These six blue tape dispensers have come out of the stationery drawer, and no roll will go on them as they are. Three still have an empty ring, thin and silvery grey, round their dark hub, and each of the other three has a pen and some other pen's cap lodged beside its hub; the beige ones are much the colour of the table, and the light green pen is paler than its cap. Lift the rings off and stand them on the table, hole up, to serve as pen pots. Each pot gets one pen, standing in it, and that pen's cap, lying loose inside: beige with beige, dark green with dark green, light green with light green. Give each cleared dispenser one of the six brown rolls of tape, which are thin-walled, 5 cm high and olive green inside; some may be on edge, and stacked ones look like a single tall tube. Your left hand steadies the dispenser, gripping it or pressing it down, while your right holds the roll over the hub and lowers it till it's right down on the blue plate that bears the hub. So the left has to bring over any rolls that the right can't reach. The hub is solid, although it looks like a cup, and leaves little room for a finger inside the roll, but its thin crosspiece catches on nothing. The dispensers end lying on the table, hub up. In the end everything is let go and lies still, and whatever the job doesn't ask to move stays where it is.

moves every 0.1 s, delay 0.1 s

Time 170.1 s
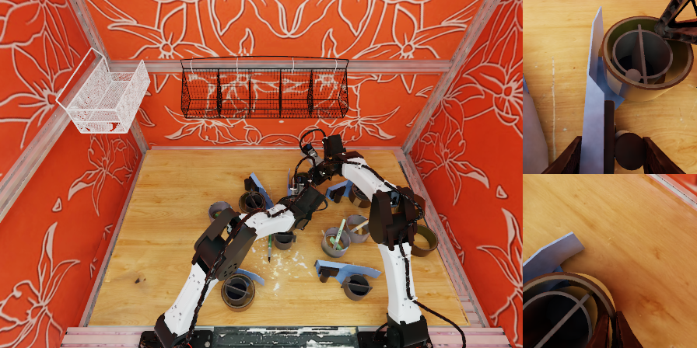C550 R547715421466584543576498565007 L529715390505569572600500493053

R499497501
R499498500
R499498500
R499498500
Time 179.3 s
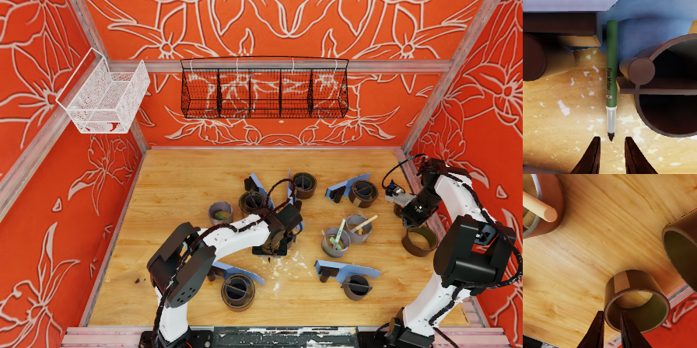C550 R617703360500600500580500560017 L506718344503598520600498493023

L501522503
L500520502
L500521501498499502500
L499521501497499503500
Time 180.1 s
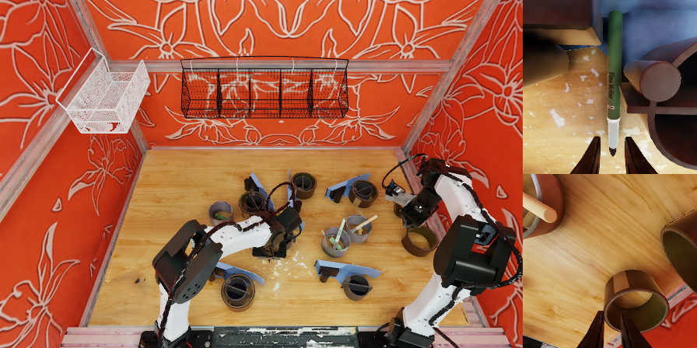C550 R617703360500600500580500560017 L505722345502598519600499493023

L500512501
L500512500
L499511500498500502476
L499508500499500501476
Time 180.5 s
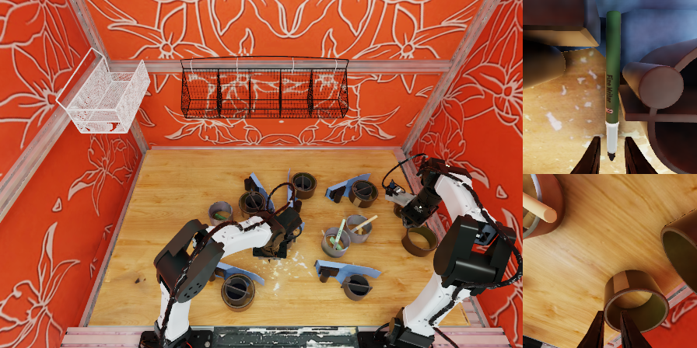C550 R617703360500600500580500560016 L506724345501598518600500493009

L500504500499500500491
L500504500499500500491
L499504500499500501491
L499504500
L499504500
L499504500
L500504500
L500504500
L500504500
L500504500
L500504500
L500504500
L500504500
L500504500
L500504500
L500504500
L498493494
L496482488
L496473484500499500491
L495464481
L497456482502500498491
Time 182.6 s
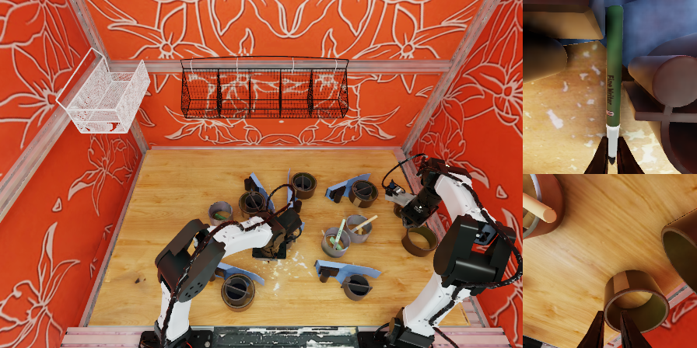C550 R617703360500600500580500560016 L504723342500599516600501494009

L498452486503500497491
L499453488503500497491
L500454489502500497491
L499453491500498495491
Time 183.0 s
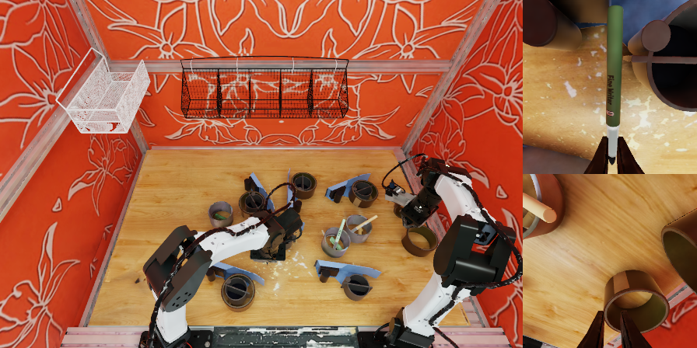C550 R617703360500600500580500560016 L504714339501599517600500494009

L498451493498496493491
L494452498495492488491
L490455503492489485491
L486459507491486483491
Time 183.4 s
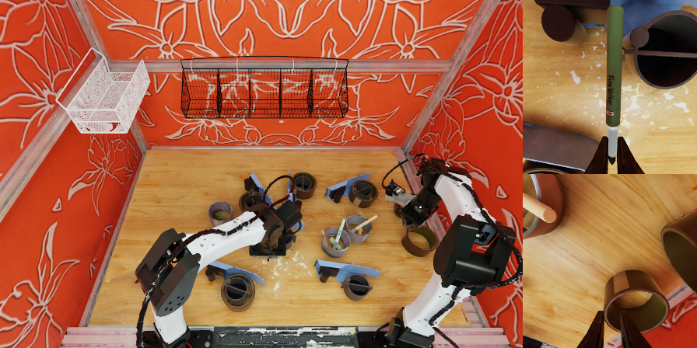C550 R617703360500600500580500560016 L503707339506599513600495498009

L487461507490485483491
L490462506490485482491
L492462506490485481491
L492463506490485481491
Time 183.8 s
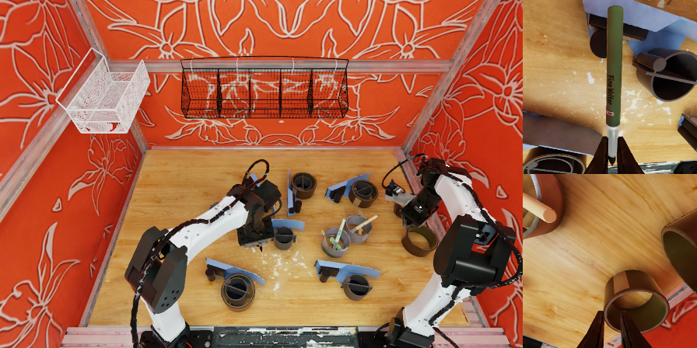C550 R617703360500600500580500560016 L497701344517598503597483518009

L493463505490485481491
L494463505491485481491
L494464505490485481491
L494465505490485481491
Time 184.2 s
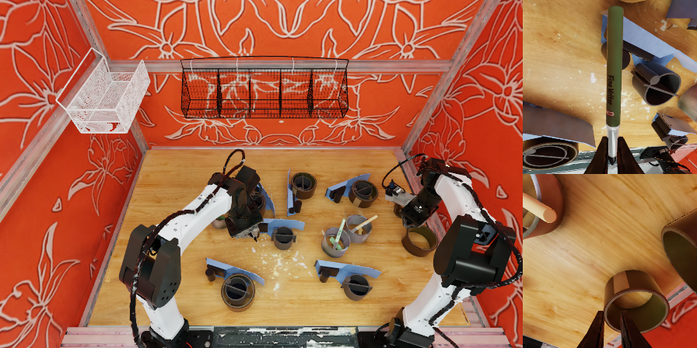C550 R617703360500600500580500560016 L492696349534594496587471540009

L494466506490484481491
L495468506489485481491
L495470506488485482491
L495471507488485482491
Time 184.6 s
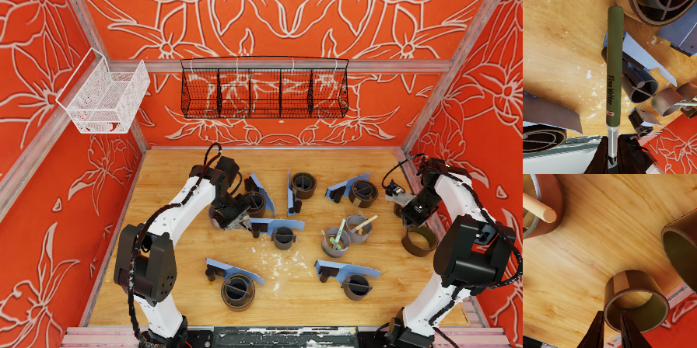C550 R617703360500600500580500560016 L488691353547588495574464556009

R500501501 L494472507487485482491
R503502496500502499500 L493472507487485482491
R506503490501503499500 L492471509488485482491
R510505483501506499522 L491473510488486483491
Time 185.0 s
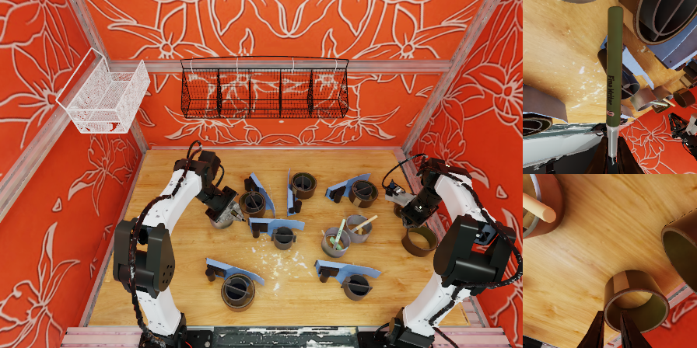C550 R617703360500600500580500560016 L482688360561579494555462574009

R511505478501507499522 L492476510489487484491
R509499482502506499511 L495478507492490487491
R507497488503505498493 L498483503493493489491
R504498491503504498493 L501486502495496491491
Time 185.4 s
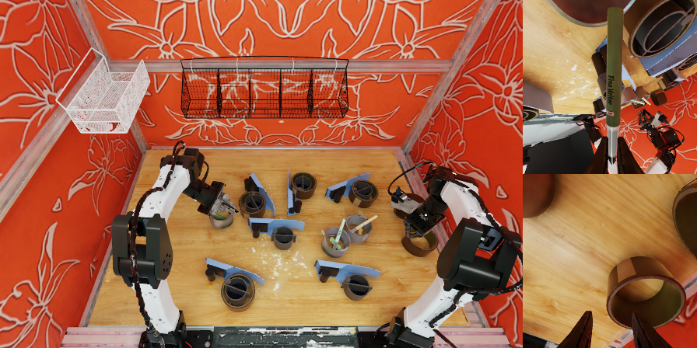C550 R621705354499600498584502554035 L478687364569572496541465584009

R503501490502503499495 L501489502495497493491
R503500491502503499500 L501490501496498494491
R503499492502503499500 L501488501497498494491
R502498493502502499500 L501487500497498495491
